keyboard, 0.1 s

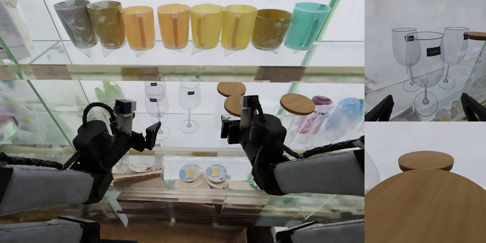R 169 411 440, -8 19 98, 100 0 8, 87. L -120 394 415, 44 9 89, 89 0 -45, 93. Camera 513, -1 69 72, 100 1 0

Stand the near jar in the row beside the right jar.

R> r6 i1 x11
